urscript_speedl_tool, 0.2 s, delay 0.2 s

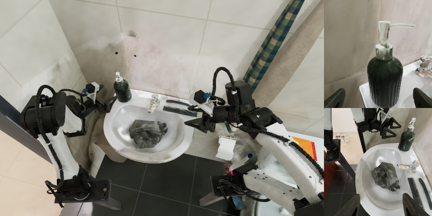R 104 611 333, -84 49 22, 26 2 96, 58. L -246 751 533, 65 6 75, 75 1 -66, 94. Camera 855, 1 86 51, 100 -1 0

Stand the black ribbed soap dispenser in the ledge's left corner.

speedl(in_tool([0.000, 0.000, 0.000, 0.00, 0.00, 0.00]), a=5) # right
rq_move(97) # right
speedl(in_tool([-0.006, 0.003, 0.006, 0.00, -0.03, -0.03]), a=5) # left
rq_move(0) # left
